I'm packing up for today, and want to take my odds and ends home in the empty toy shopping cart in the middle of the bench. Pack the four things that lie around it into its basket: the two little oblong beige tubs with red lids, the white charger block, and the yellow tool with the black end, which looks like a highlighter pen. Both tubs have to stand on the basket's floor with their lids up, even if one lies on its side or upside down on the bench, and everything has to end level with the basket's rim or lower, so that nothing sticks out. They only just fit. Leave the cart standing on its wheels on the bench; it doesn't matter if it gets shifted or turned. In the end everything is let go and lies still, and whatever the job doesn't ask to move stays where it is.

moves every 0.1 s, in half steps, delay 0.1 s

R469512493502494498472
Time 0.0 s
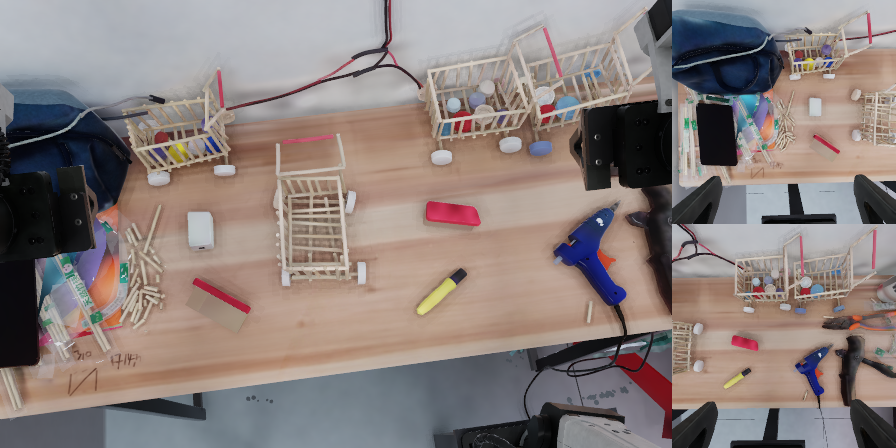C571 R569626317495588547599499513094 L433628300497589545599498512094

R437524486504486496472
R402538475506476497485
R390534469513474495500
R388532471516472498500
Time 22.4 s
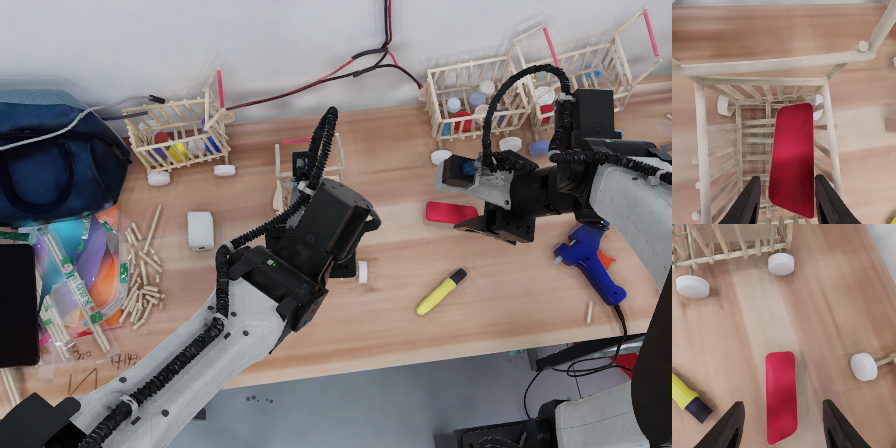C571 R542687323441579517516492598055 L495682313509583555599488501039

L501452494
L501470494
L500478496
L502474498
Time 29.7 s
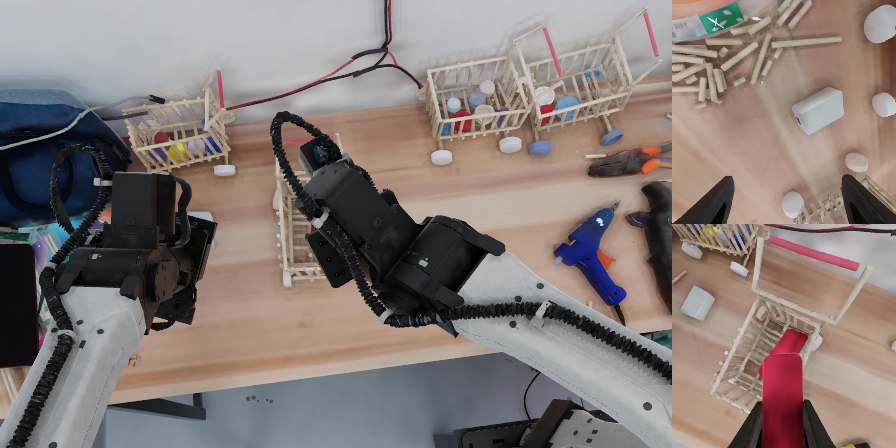C571 R498668311479583551591497541027 L453686308505596529515470594077

R439504546509588507500 L484512587461442464500
R472494538514564505500 L495508550472462473500
R503486526514542503500 L506506517480478480500
R524478518514528501500 L515508487485490485500
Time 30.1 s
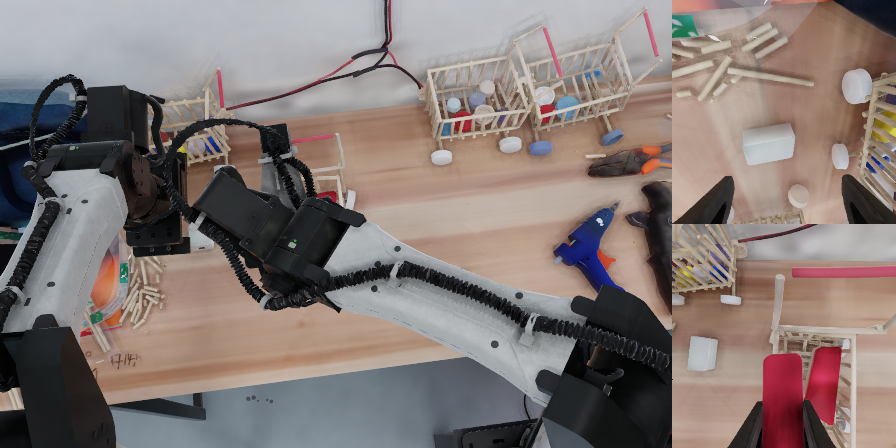C571 R487671315494584554599500512027 L449686320509598520490481598077

R520476518512518499500 L515508489487494487500
R516476518512514499500 L514506497491498487500
R514474517512512499500 L512506501493498489500
R510476517512510499500 L510506503495500491500
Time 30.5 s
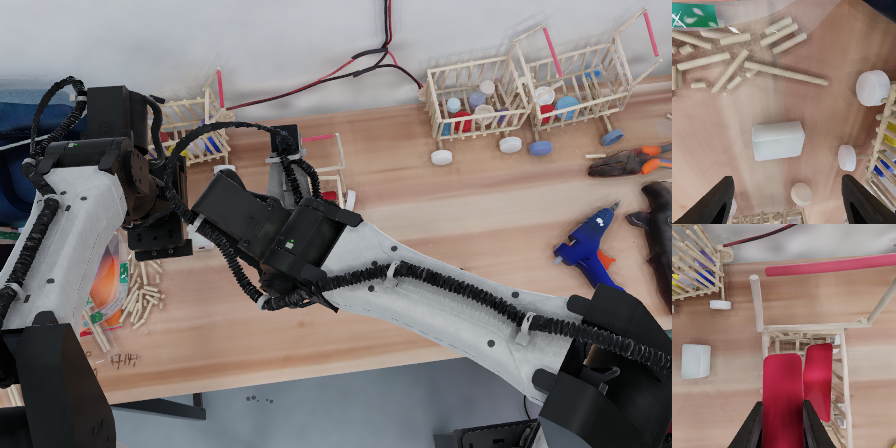C571 R489671315497583556600499506027 L450687319512598516488485598077

R507480513510506499500 L506504501497500494500
R505486509506504501500
R504492504
R500494500
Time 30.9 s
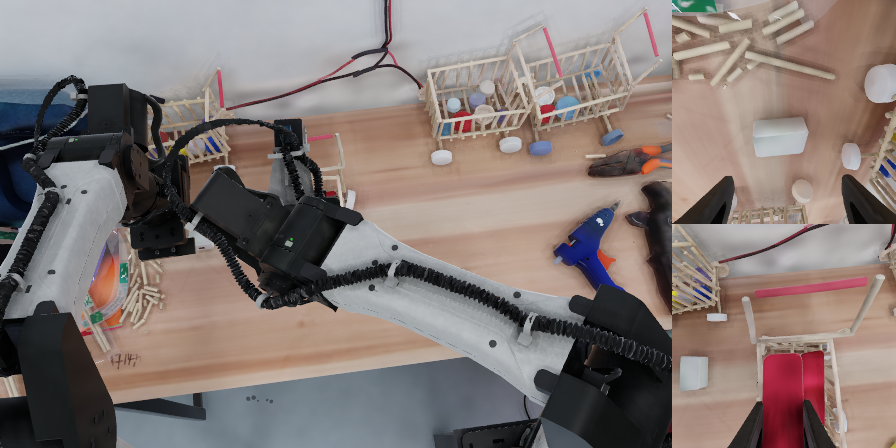C571 R490669317499581559600498503027 L451687319515598515487487598077

R498494498
R498496500
R500496500
R498496500
R498496498
R498496498
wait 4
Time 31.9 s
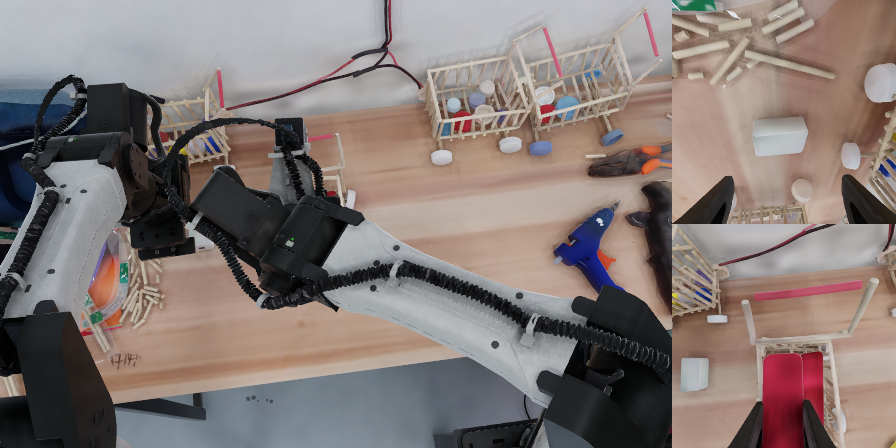C571 R490668317499580560600499503027 L451687319515598515487487598077

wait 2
R498506502502500502500
R495512506504502504500
R495514506505502507500
R495520506506502505500
R500528504
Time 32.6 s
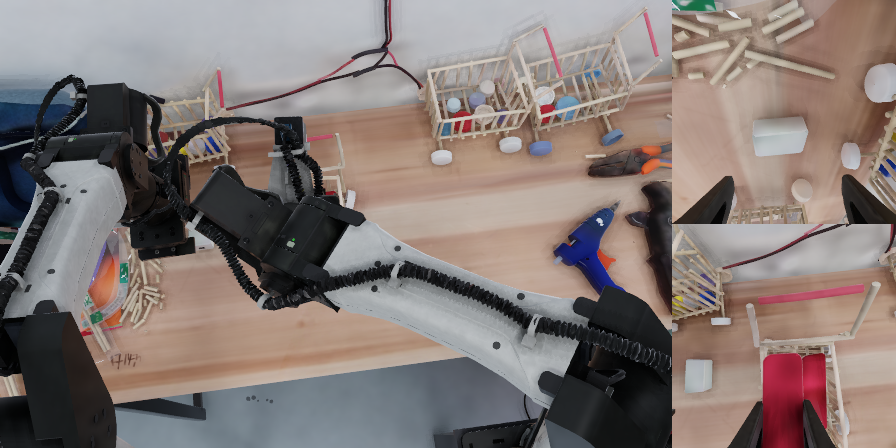C571 R489668317497580560600501503027 L451687319515598515487487598077

R500528504
R501530506
R501532506
R501534506
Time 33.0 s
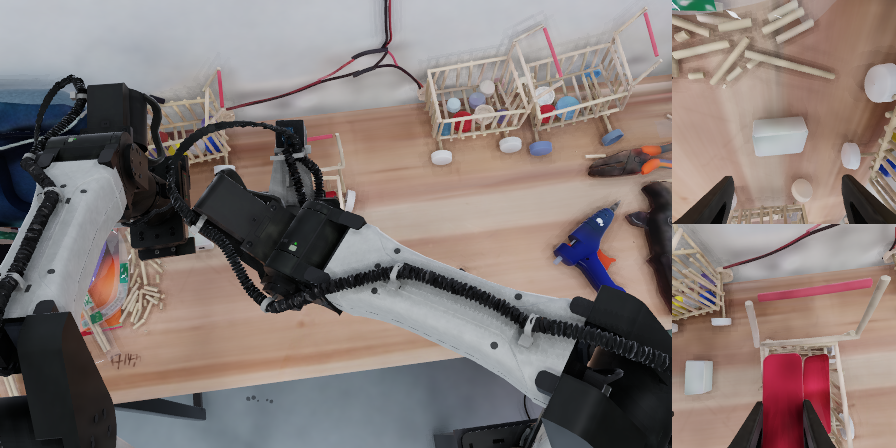C571 R489670318496579561600502503027 L451687319515598515487487598077

R502536504
R502540504
R504540504
R504544504501502494500
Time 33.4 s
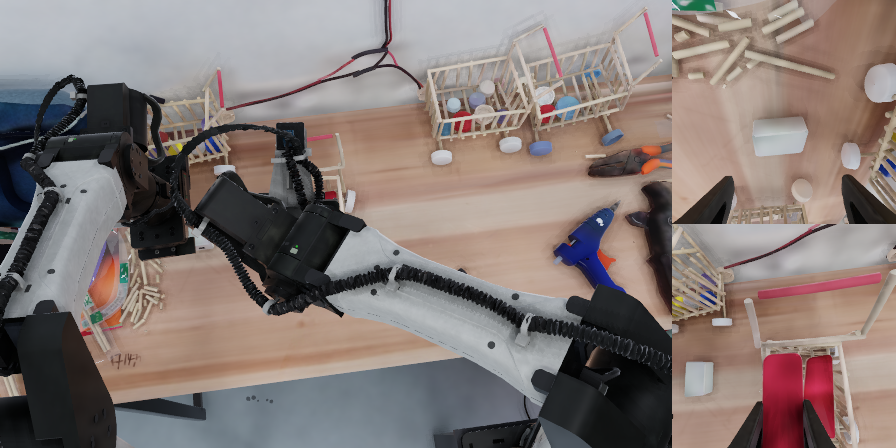C571 R489671318496579562600503503027 L451687319515598515487487598077

R506546505499502492500
R506548505499502492500
R508554503499502488500
R510558503499502486500
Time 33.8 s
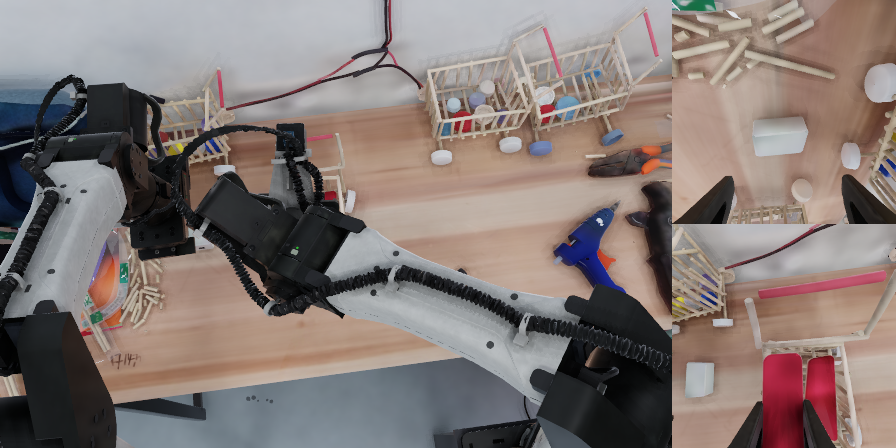C571 R488671318495578562600504503027 L451687319515598515487487598077

R512560503500502484500
R514562503500502480500
R516562504500500478500
R516560504500500478500
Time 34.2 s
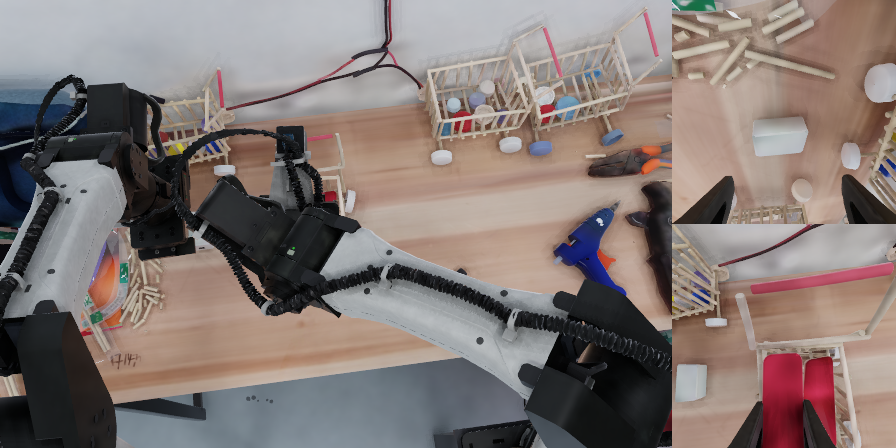C571 R489674319499578562600500502027 L451687319515598515487487598077

R512558503500500480500
R510558503500500480500
R506554501497498494500
R504548500495498508500
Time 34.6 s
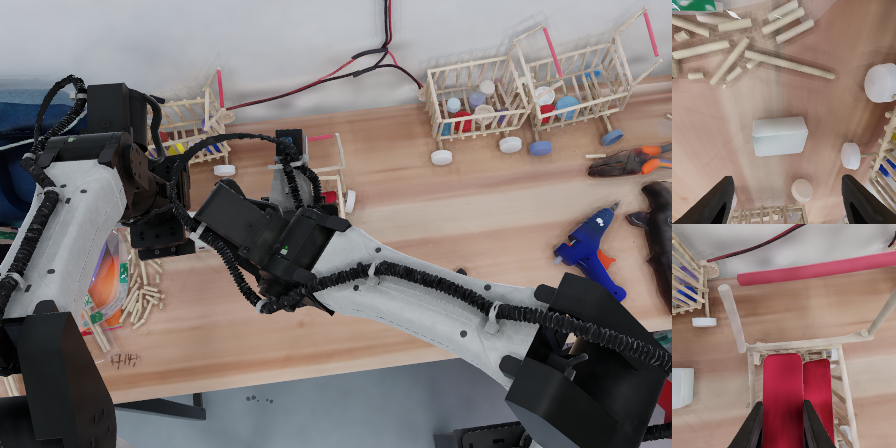C571 R490677319502578563600496501027 L451687319515598515487487598077

R502542500497498508500
R500532498497498506500
R496516504499498506500
R498514502
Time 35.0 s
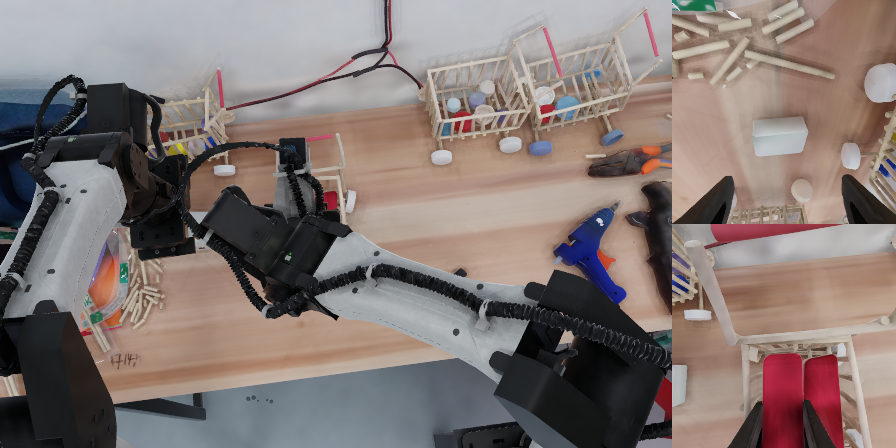C571 R490680319500579562600499502027 L451687319515598515487487598077

R502516500
R504516500
R504514500
R502508500
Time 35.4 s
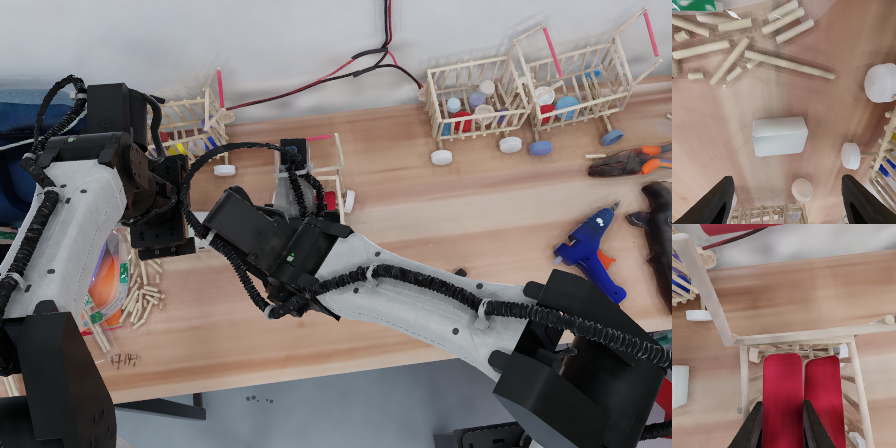C571 R490682319499579561600500502027 L451687319515598515487487598077

R500504500
hold
hold
hold
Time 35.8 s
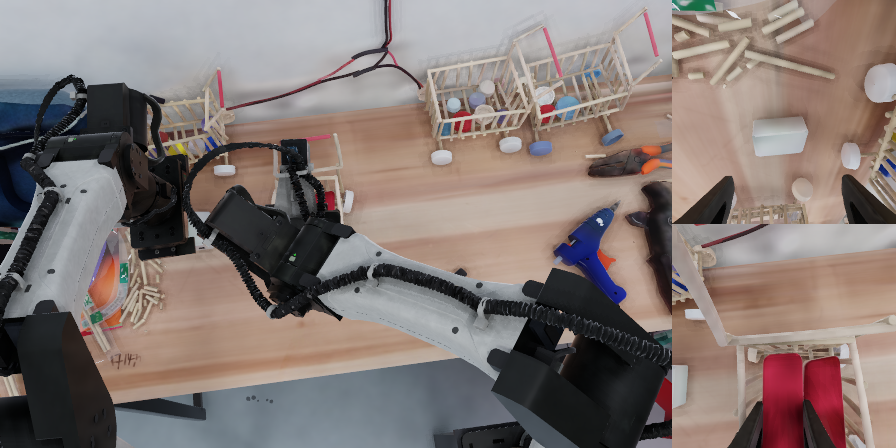C571 R490682319498579561600500503027 L451687319515598515487487598077

hold
R502502498500500500514 L506526503490486497500
L510550503478472494500
L512566505474476496500
R500498500500500500494 L512566503476486498500
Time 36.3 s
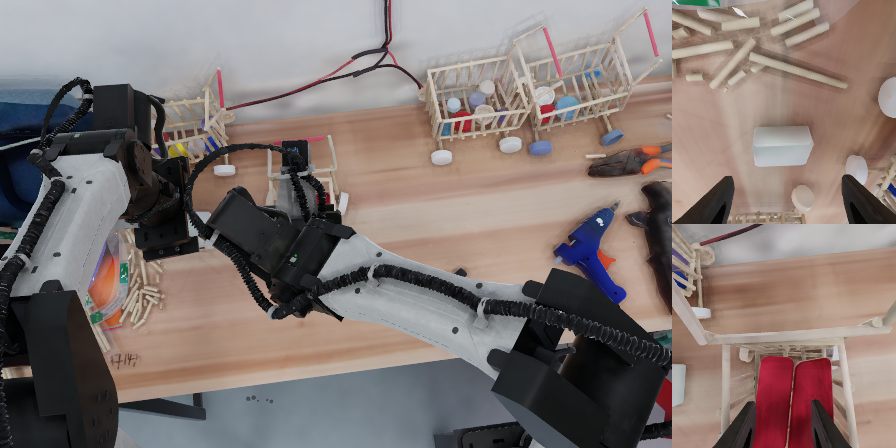C571 R490683319498579561600500503039 L451694319516599507479496598077

R500498500500500500495 L510544501484494498500
L512528501490498499500
R503472488498500498500 L512512501496498500495
R506446475496502498500 L512504501498498500495
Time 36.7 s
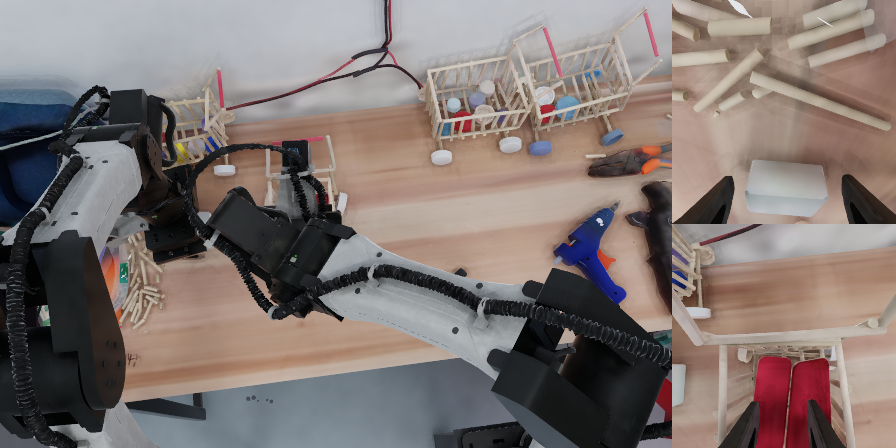C571 R490682319498579561600500503035 L451700319516599500477503597075

R539430476485510505500 L510500501500500500490
R566424482479518514500 L510500501500500500490
R597448491470526521500 L510500501500500500490
R620474501464532523500 L510500499500500500490
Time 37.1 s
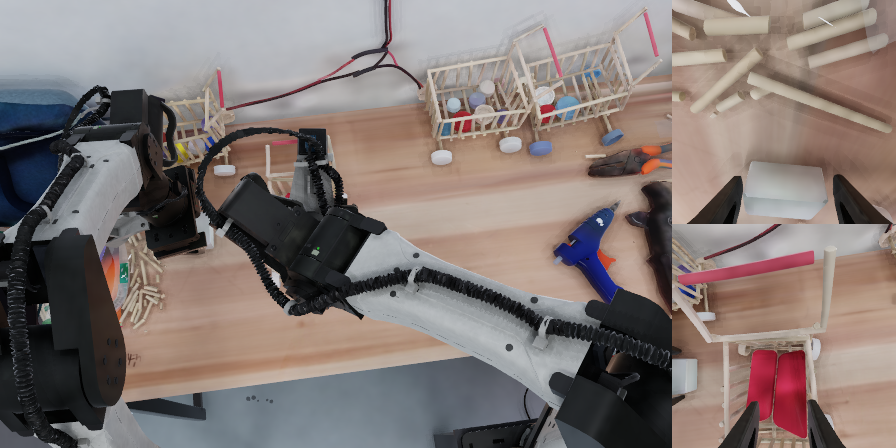C571 R498670318496582557600508496035 L451700319516599501476503597062

R627508500458534522500 L510500499498500500490
R626532490452532521500 L506500499498500500490
R618540489452532523500 L502500500500500500490
R613538491453532526500 L500500498500500500490
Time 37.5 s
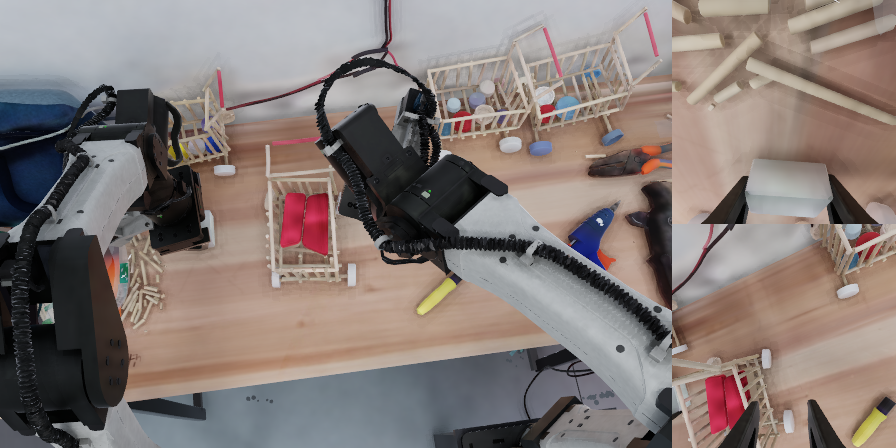C571 R521669323495589544594519472035 L453700319516599501476503597053

R603532494460528524500 L500500498500500500495
R593528497464524523500 L500500498500500500495
R549522489472512515500 L498468502510502503495
R514518481481502508500 L496436504522504506505
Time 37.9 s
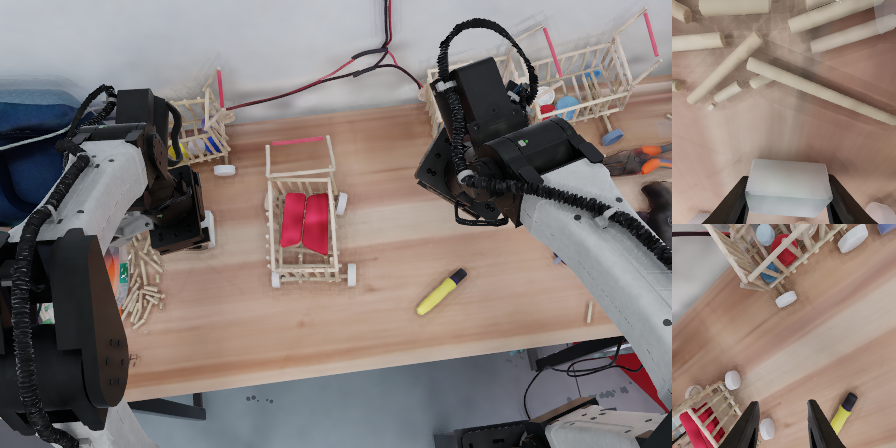C571 R540671326493594533584524451035 L453700319516599501476503597053

R488516479485494505500 L494414499540522522500
R486514481488492503500 L493400493554540539500
R488514483488494501500 L491418489559556556500
R490514483488494501500 L486444497556562566500
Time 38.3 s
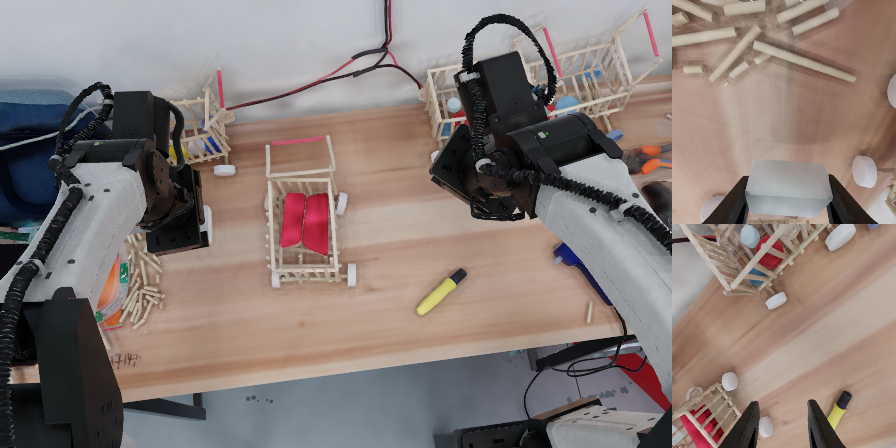C571 R539672325490595531584525451035 L454688317507598519491482598053

R491512485490496499500 L478466504553562573500
R493510491492498499500 L475470512553562577500
R496508498 L474464520556560582500
R498506502 L475456526558556584500
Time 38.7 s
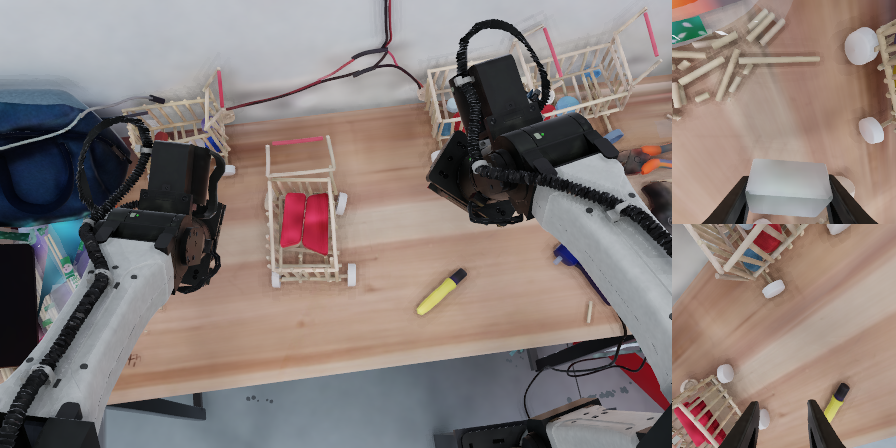C571 R538673323490596527585522452035 L455689312487592538531467589053

R500500504 L477454526560552588500
R499494506 L477450526560548590500
R499494506 L480452520557542592500
R499494506 L480450518557538592500
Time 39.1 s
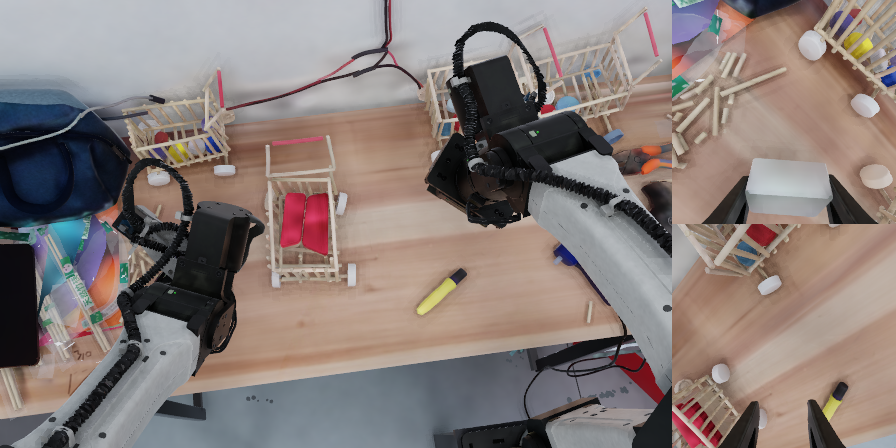C571 R538674323490596526585522452035 L455691309471574561568472567053

R500496504 L485470515546532583500
R500498504 L485488511535526576500
L485500515521514554500
L487502515511504535500
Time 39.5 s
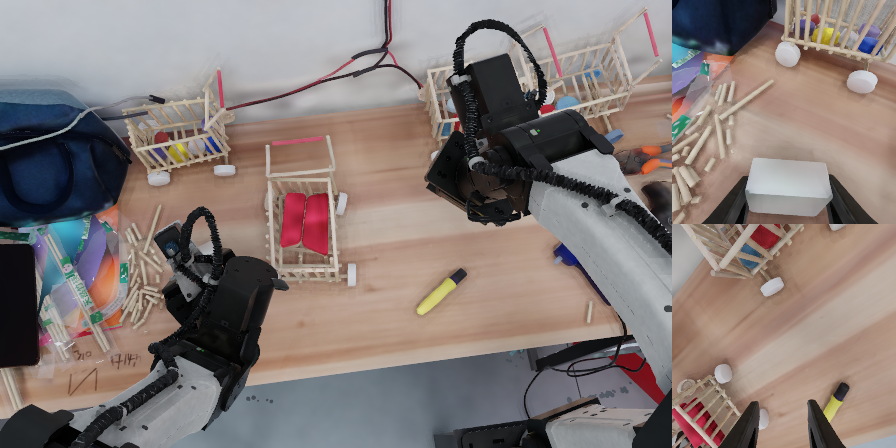C571 R538673323490596526585522452035 L454697307461556574587495549053

L489492515508500521500
L489498507503498514500
L490500501501500512500
L490500499499500510500
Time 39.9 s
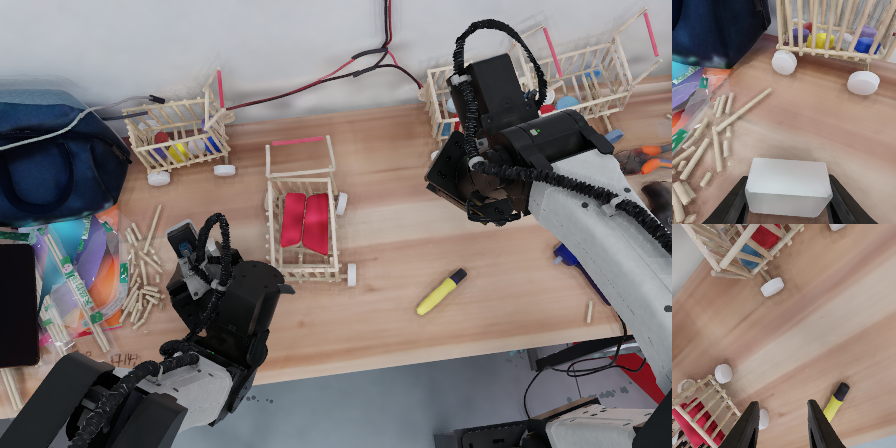C571 R538673323490596526585522452035 L454697309458551575587498550053

L492500497497500510519
L492500495497500510519
L492498497497500508512
L494492499501500508500
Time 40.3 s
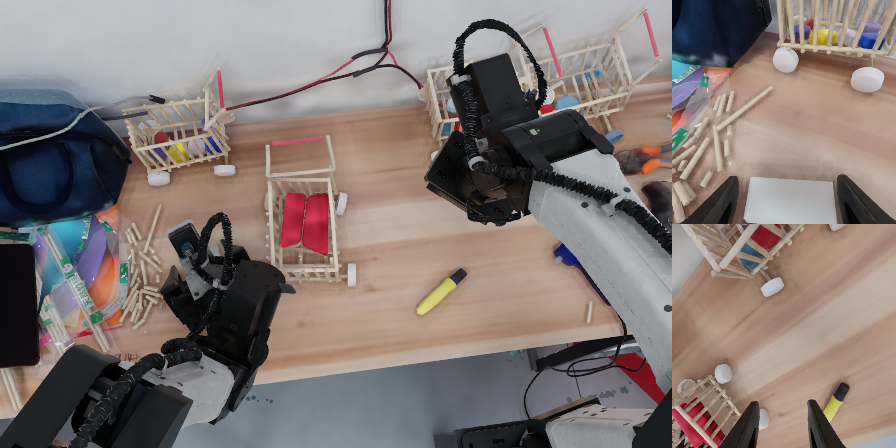C571 R538673323490596526585522452035 L454698309458552574587500549070

L494492499501500506500
L494492499
L494492501
L496492502
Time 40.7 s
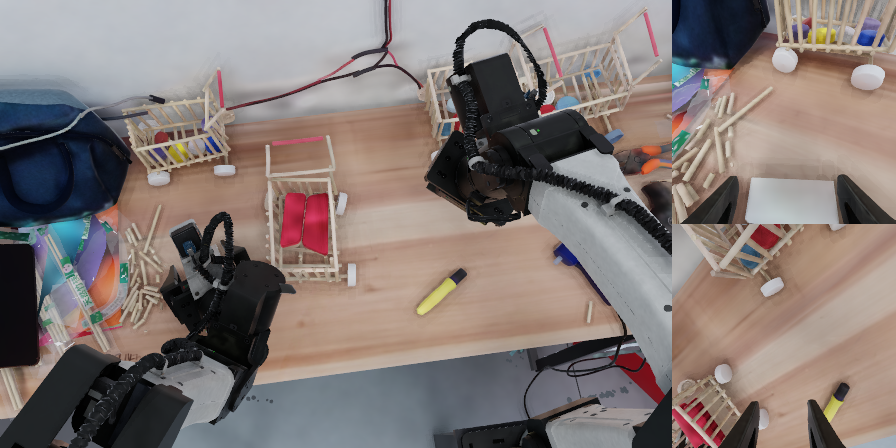C571 R538673323490596526585522452035 L453698309457551574587503549070

L497502492484502496500
L500514482465506491500
L506512482452508481500
L510512483442508472500
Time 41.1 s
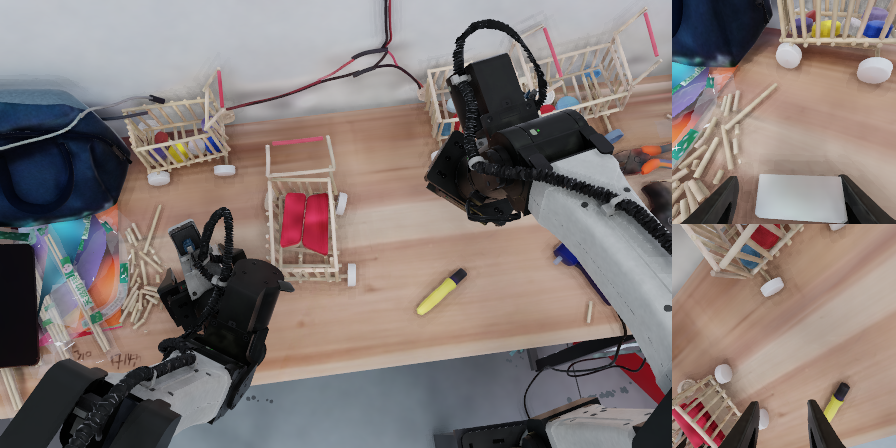C571 R538673323490596526585522451035 L453697308458558570588507548070

L512516477437506468500
L515522469433504463500
L517522465434502459500
L518518464434498455500
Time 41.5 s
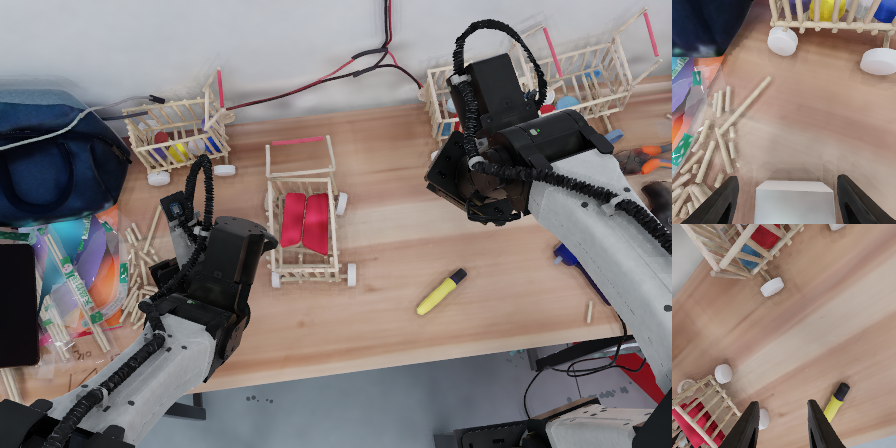C571 R538673323490596526585522451035 L453696310467578553589507545070

L517516469444494456500
L515520471449494461500
L515522469463494470500
L517520469474496477500
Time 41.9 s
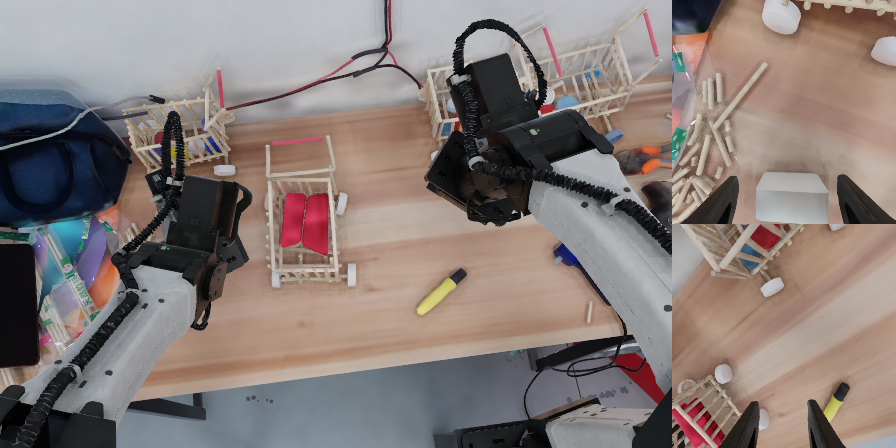C571 R538673323490596526585522452035 L453695310477590536588504547070

L517516473482498482500
L514510481487496485500
L511508487489496487500
L511506491491496487500
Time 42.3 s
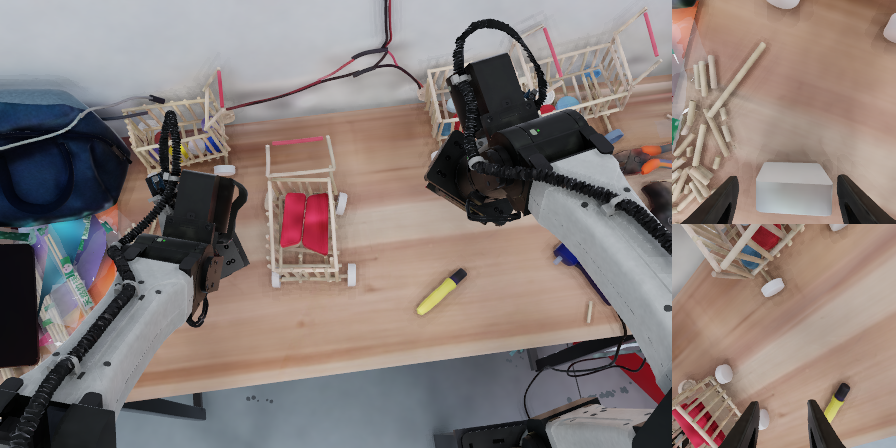C571 R538673323490596527585522452035 L454696308480593532589503546070

L509506495493496489500
L506504497497496492500
L504502496
hold
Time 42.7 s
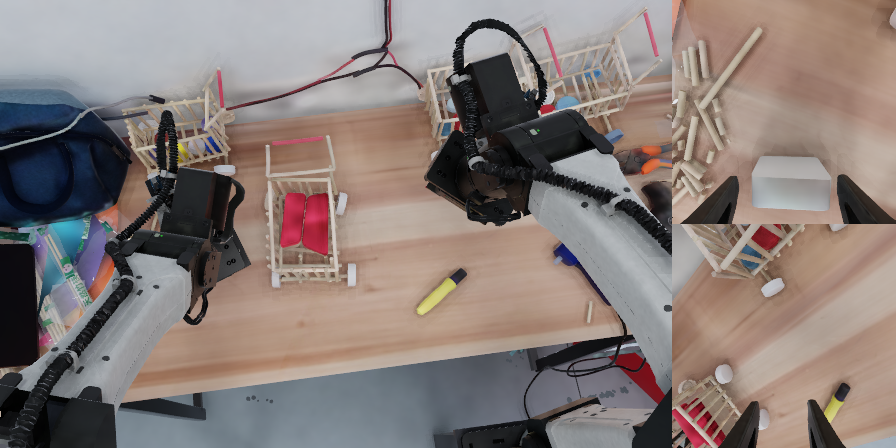C571 R538673323490596527585522452035 L455697307484594529588500547070

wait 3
L500496504502506504500
L499492506501512506500
L499494506501512506500
L499494506502512504500
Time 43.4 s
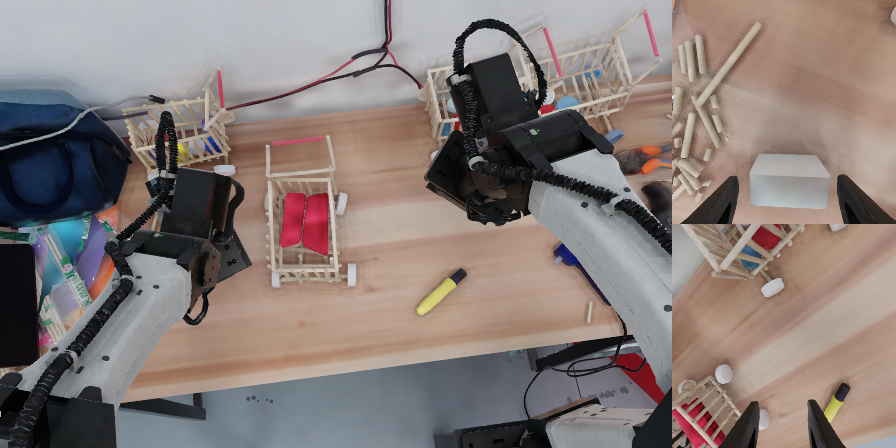C571 R538673323490596527585522452035 L455697307485594529588500547070

L499494506502510504495
L499494506502508504495
L499494506502506504490
L499494506502506504490
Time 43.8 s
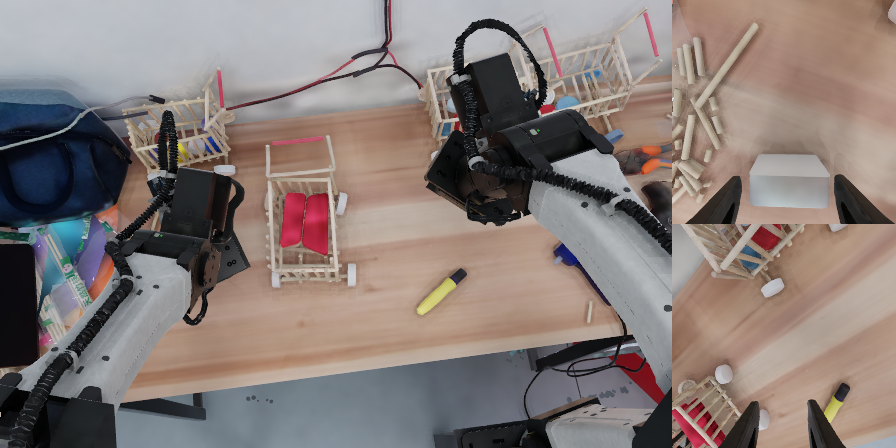C571 R538673323490596527585522452035 L455697307485594529589501545063

L499494506502506502490
L500496504502504502490
L498496502502502502490
L498496502502500502490
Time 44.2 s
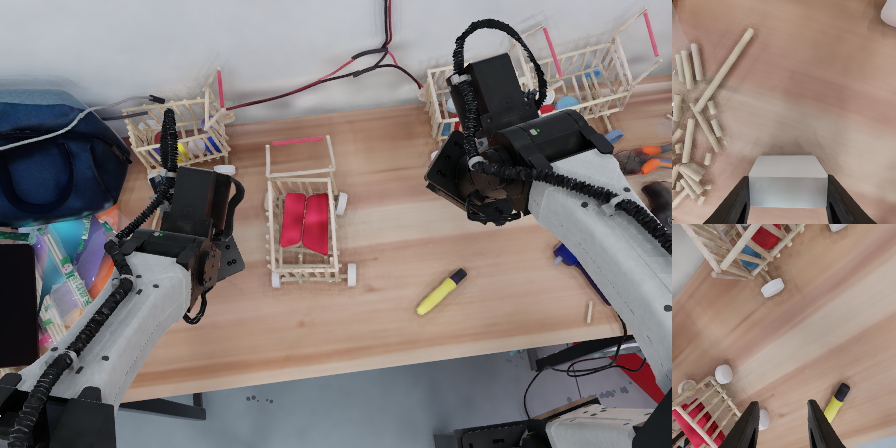C571 R538673323490596527585522452035 L455697307485594529590501543051

L498498500502500502495
L498498500502500502495
L498472498510500501495
L496448496518500498505
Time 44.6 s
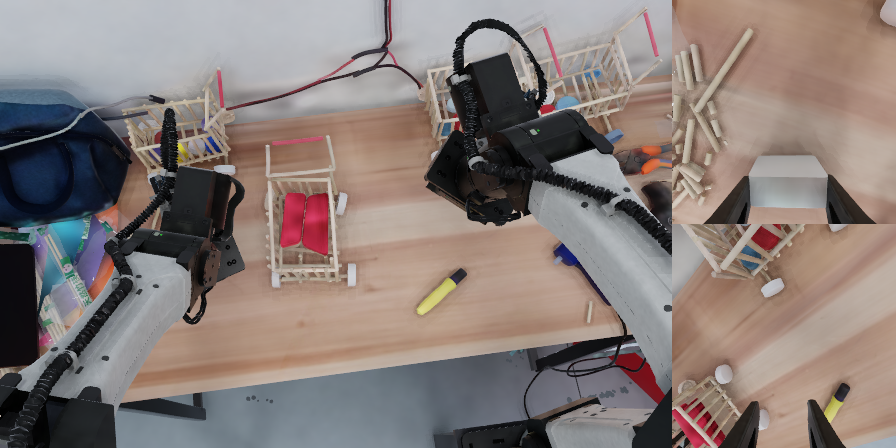C571 R538673323490596527585522452035 L455696307485594530590501543051

L509412491522504498500
L524394482520508500500
L545396474508514503500
L564394478501520506500
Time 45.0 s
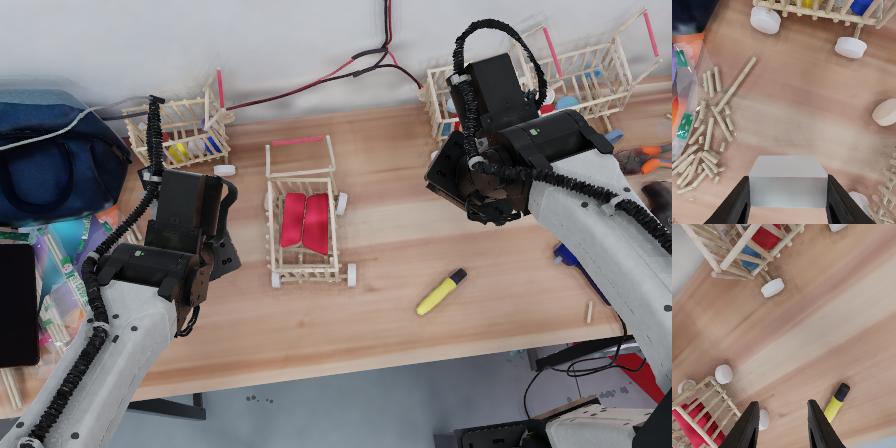C571 R538673323490596527585522452035 L458681307488590542592495538051

L582400484495526506500
L588412480491528507500
L600448483485532507500
L610486488479534508500
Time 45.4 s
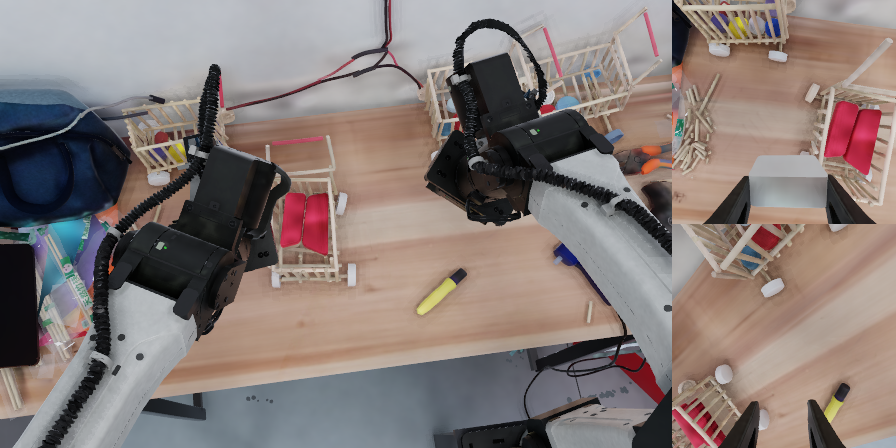C571 R538673323490596527585522452035 L475662307496589546598495518051

L599536493475532510500
L585560496475528510500
L551548495482518504500
L530526497490510501500
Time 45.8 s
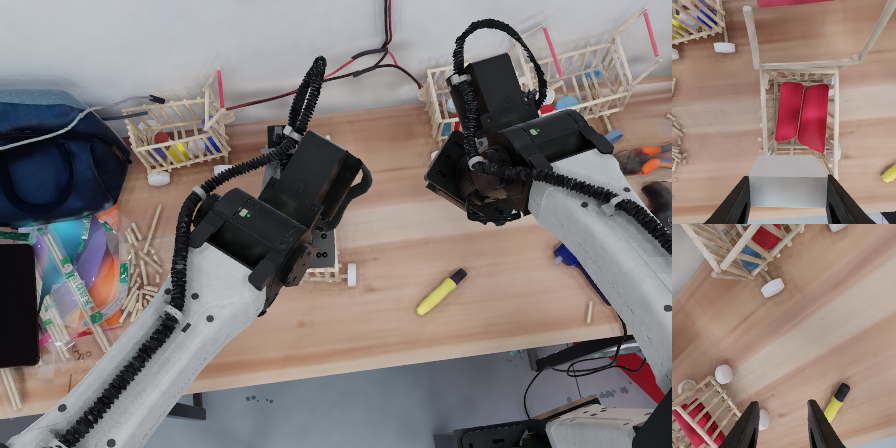C571 R538673323490596527585522452035 L488669307496593535600503503051

L518506498496504498500
L514502499
L514504497
L512506497
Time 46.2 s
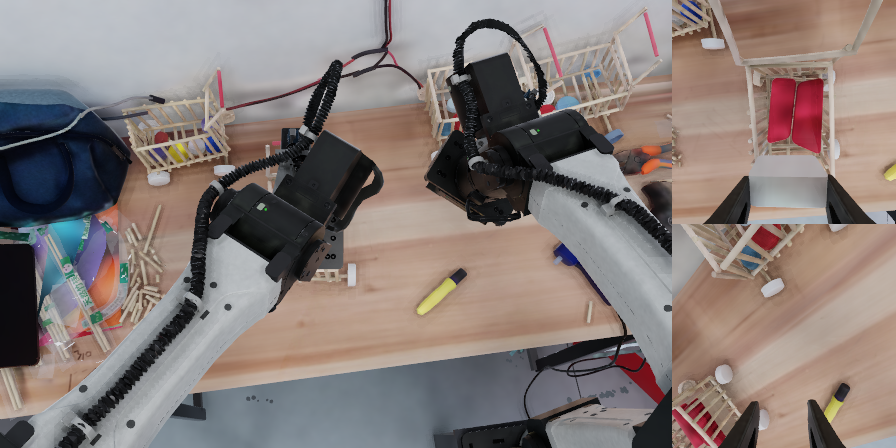C571 R538673323490596527585522452035 L489669307496594535600503502051

L510506497
L508506499
L506504499
hold
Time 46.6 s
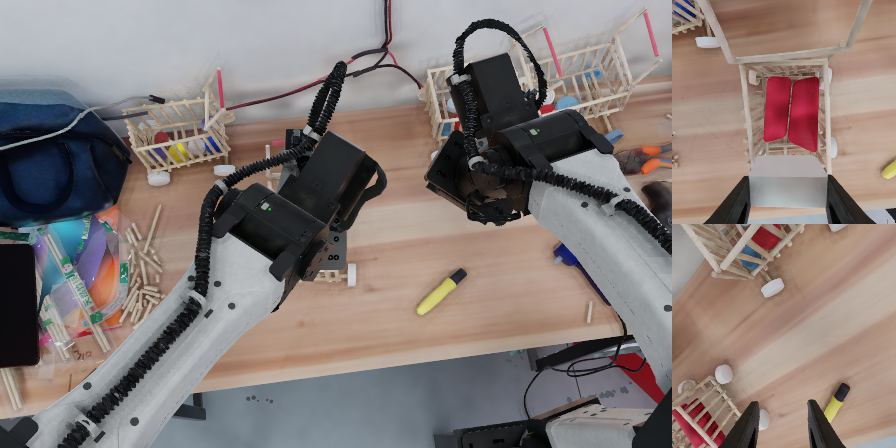C571 R538673323490596527585522452035 L490669307497594534600503501051

hold
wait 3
L496506498496500502500
L494512497494502503500
L494512497494502503500
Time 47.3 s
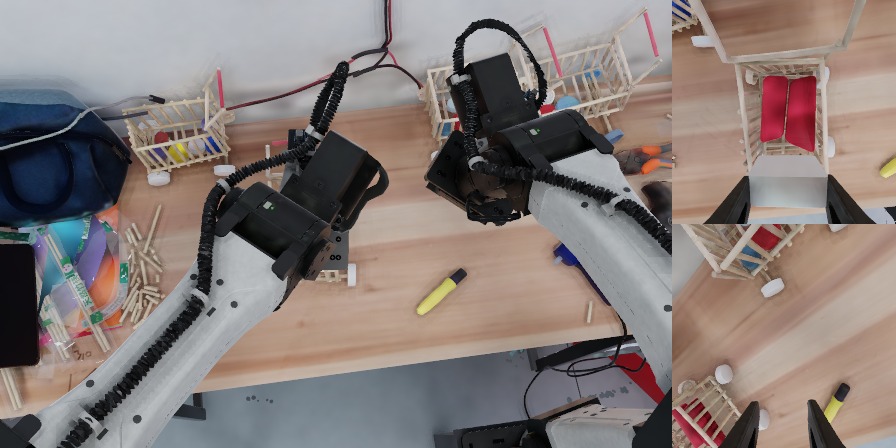C571 R538673323490596527585522452035 L491670307497594533600503500051

L492514497495506508500
L492514497499508514500
L490514497500508516500
L490518495500508520500
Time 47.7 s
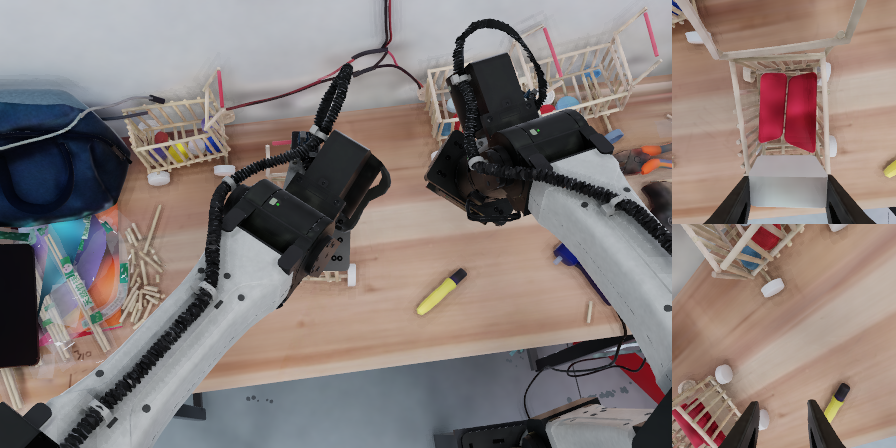C571 R538673323490596527585522452035 L492672306496595531600504498051

L484518496502508524500
L482518498504506524500
L480518498504504522500
L478520496504502520500
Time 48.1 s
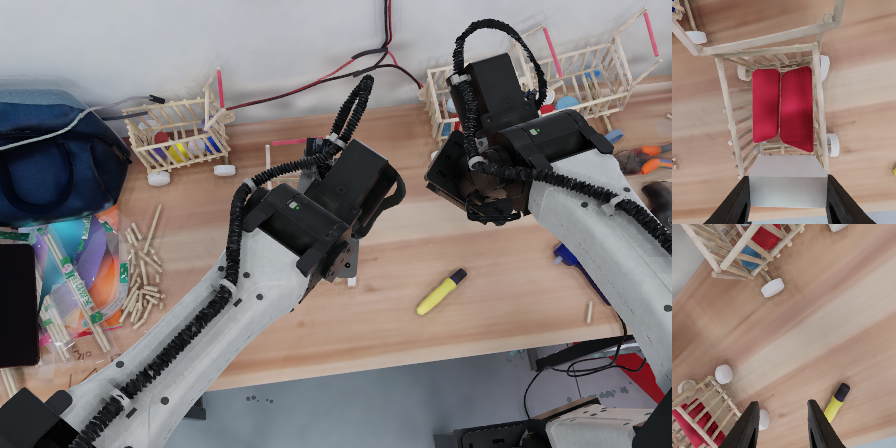C571 R538673323490596527585522452035 L493674306492594532599510495051

L478522494502500518500
L478526494500500516500
L479532492501500514500
L476530494501500512500
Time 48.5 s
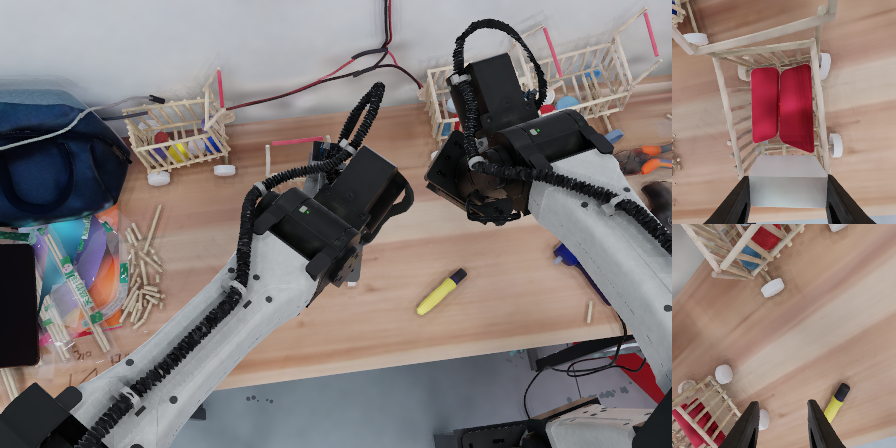C571 R538673323490596527585522452035 L493675305489594532599513494051

L480530496501500510500
L486526503503498506500
L487524505504498504500
L489526509502494496500
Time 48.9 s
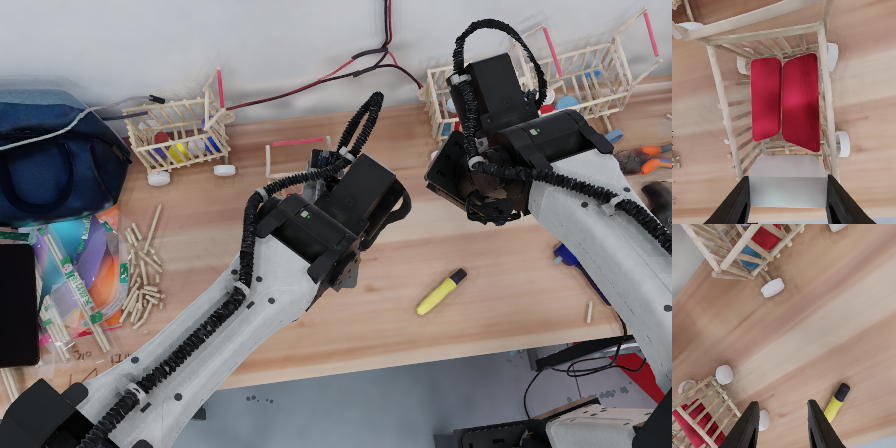C571 R538673323490596527585522452035 L492677304489594531599514493051

L491526513501490486500
L495526510500488478500
L493526507501486472500
L496524500502488476500
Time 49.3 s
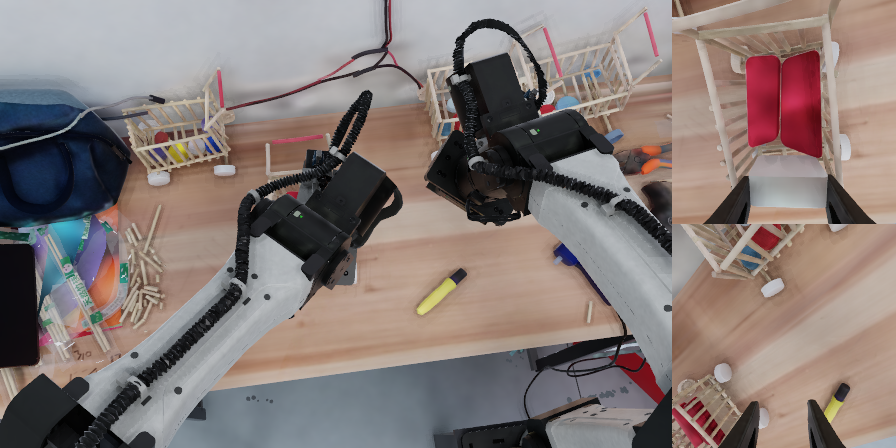C571 R538673323490596527585522452035 L492681305494595529600508497051

L496516496504492480500
L498506498506494484500
L496496502507494489500
L494494503507494491500
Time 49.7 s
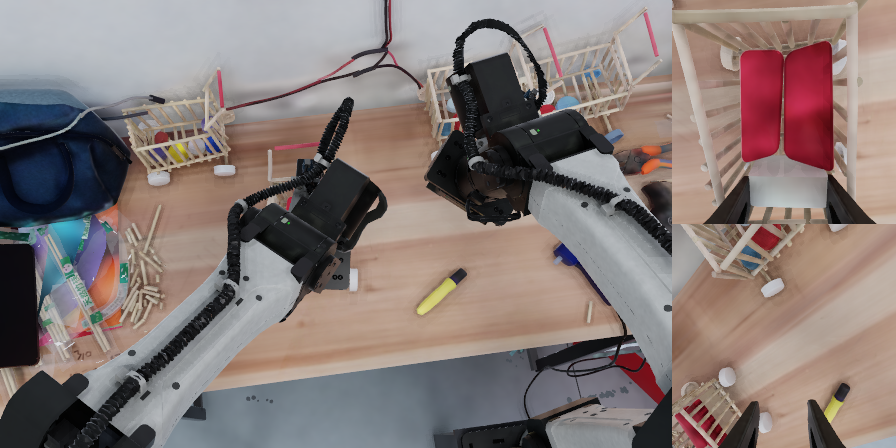C571 R538673323490596527585522452035 L492684304498596527600502498051

L492494503507494493500
L492494501507494493500
L492494501507494495500
L490494501507494495500
